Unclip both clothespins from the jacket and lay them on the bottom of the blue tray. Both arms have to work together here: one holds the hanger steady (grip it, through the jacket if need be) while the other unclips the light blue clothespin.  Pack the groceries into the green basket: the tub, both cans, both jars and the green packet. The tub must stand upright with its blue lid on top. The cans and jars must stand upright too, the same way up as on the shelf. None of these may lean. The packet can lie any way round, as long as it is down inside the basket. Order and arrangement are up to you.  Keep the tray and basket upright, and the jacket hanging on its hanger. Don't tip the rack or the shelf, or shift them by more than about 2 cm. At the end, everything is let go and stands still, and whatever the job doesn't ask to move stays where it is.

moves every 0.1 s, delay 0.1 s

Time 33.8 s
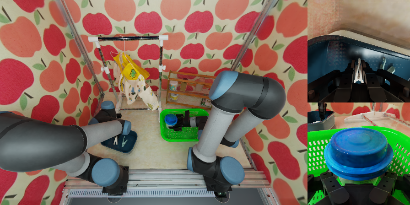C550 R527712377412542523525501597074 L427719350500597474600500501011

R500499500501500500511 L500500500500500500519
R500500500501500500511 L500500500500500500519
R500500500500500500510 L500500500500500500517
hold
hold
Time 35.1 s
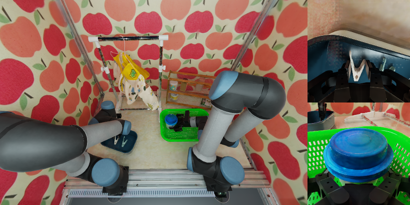C550 R527712377412542523525500597085 L427719350500597474600500501030

L500500500500500500514
L500500500500500500514
L500500500500500500508
hold
hold
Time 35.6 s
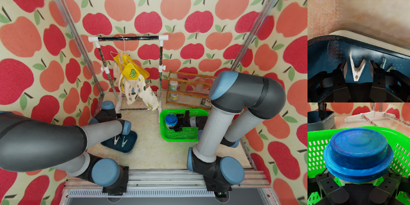C550 R527712377412542523525500597085 L427719350500597474600500501044

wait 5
R509495497
R518491495
R527483492 L500490502
R534477490 L500481504
R530461491 L499465507
R525446492 L498452511
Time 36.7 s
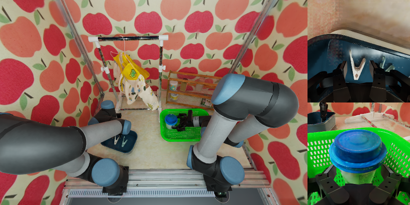C550 R533708376412543523525500597085 L427717350500596474600500501044

R517430494501500502500 L493440512
R512419495 L488432512
R496420497505503513500 L477422511
R482425499508505523500 L468415510
R476434509511512532500 L461409509
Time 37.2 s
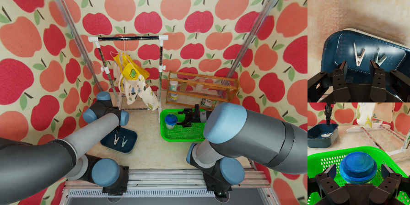C550 R537689374411539523525500597085 L425700353501596474600500501044

R475443520512518537500 L456405508
R490460536511529536500 L454403507
R497475534506527524500 L464425505
R509489544503535520500 L464425505
R521508551496540511500 L465428505
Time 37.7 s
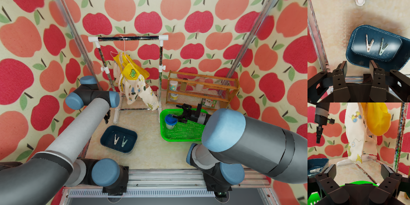C550 R531673380410503543543501590085 L413673355501596474600500501044

R531521560491546505500 L464425505
R540539566484547496500 L465429505
R545553568479547489500 L468435505
R544559566475543483500 L474447504
R541561564473539479500 L479458503
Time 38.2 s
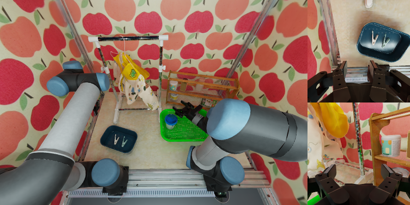C550 R540678398438505578578511561085 L403653357501597474600500501044

R532552561474533478500 L485472502
R523541558477528479500 L490482502
R513527550482522483500 L494490501
R506516543487517486500 L496495501
R502509529492511491500 L497497501
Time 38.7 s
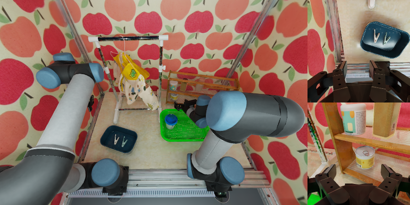C550 R549692417471535589596505529085 L399644357501597474600500501044

R501504518495507494500 L498499501
R500503510498504497500 L498499501
R500502505
R500502502
hold
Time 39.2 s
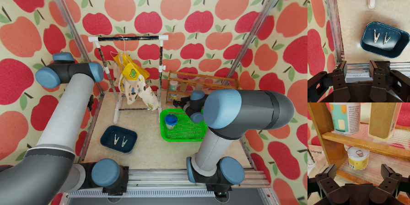C550 R550694423481541589598500521085 L399644357501597474600500501044

hold
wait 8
R498504509
R496508518
R494515530
R492520540
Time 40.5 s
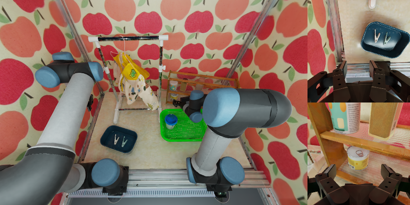C550 R549695424481541589598500521085 L399644358500597474600500501044

R491523545
R490524547
R490524546
R490523545
R491520539
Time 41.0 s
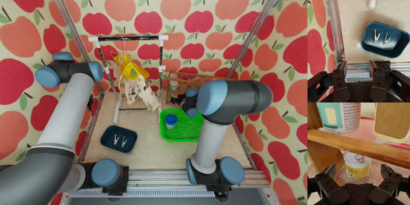C550 R547701437481541589598500521085 L399644358500597474600500501044

R492517534
R494514528
R495512524
R495510521
R496509519
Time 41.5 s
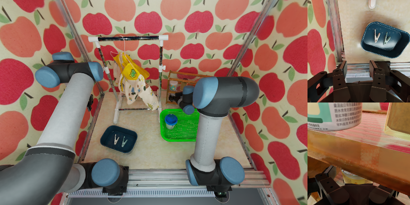C550 R544706447481541589598500521085 L399644358500597474600500501044

R497507514
R498505509
R499503505
R499502502
R500501501499499500460
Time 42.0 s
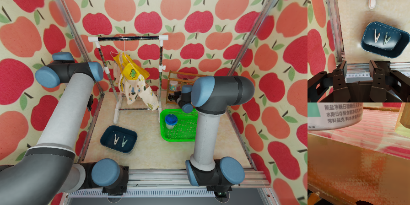C550 R544708451481541589598500521085 L399644358500597474600500501044

R500501500500499500460
R500501500500499500460
hold
R501500500500500500460
R501500499500500500460
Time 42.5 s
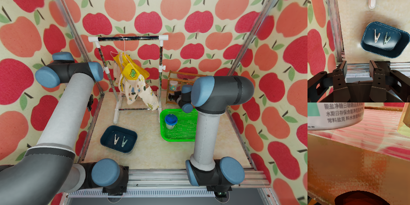C550 R543708452480541589598500522073 L399644358500597474600500501044

R501500499500500500460
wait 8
R502498494
R503495489
R504492484
R505489481
R507484473
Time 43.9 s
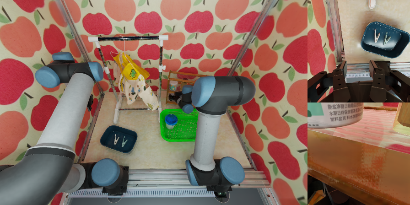C550 R544708450480541589598500522073 L399644358500597474600500501044

R508480466
R510477456
R511475449499500500490
R513476442497499499490
R513477438495498499490
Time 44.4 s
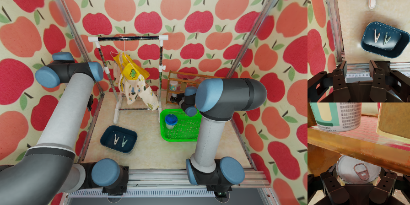C550 R546702439480541589598500522073 L399644358500597474600500501044

R514478435494497499490
R514478434493496498490
R512466441494493499490
R510454448495490499490
R504445461497481499490
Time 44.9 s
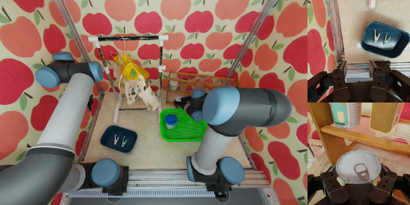C550 R550695420478547585597500525073 L399644358500597474600500501044

R499438471498472499490
R499449459500465500490
R502460445501460500490
R508477425501464501490
R514490411502469502490
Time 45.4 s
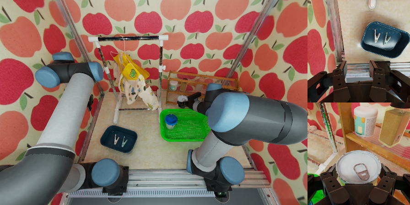C550 R551682407455551573585500552073 L399644358500597474600500501044

R515510416502477502490
R513526427502483502490
R509543448502490502490
R505556467502494502490
R502557482501497502490
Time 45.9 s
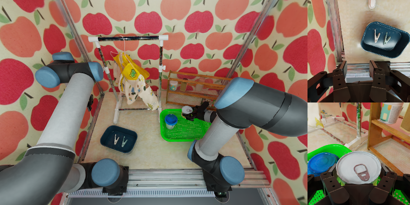C550 R556687385438550560570500571073 L399644358500597474600500501044

R500555491
R499550495
R499545497
R499539498
R499535499
